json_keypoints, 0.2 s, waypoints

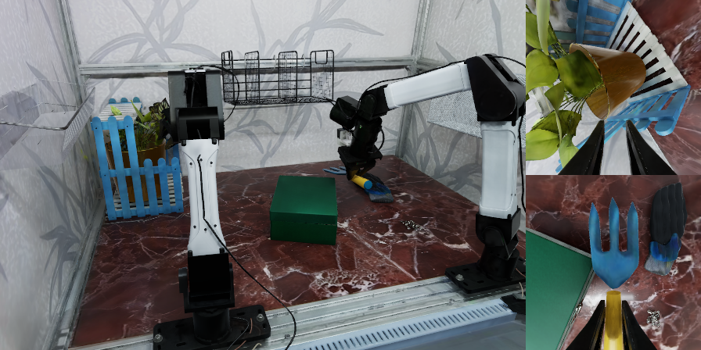R 359 -149 121, 35 -7 -93, 0 -100 8, 20. L 525 358 212, 48 55 -68, -52 -45 -73, 31. Camera -469 337 530, 88 -23 -40, -26 -97 0
{"right": {"points": [316.4, -140.0, 233.3, 358.8, -129.2, 119.9, 358.7, -168.9, 123.0]}, "left": {"points": [467.7, 291.5, 293.7, 512.0, 346.3, 193.3, 538.5, 369.0, 230.3]}}

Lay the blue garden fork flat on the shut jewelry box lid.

{"right": {"points": [310.3, -111.4, 256.3, 365.9, -105.2, 149.6, 364.6, -125.2, 149.7]}, "left": {"points": [467.8, 291.5, 293.7, 512.0, 346.4, 193.4, 538.5, 369.0, 230.2]}}
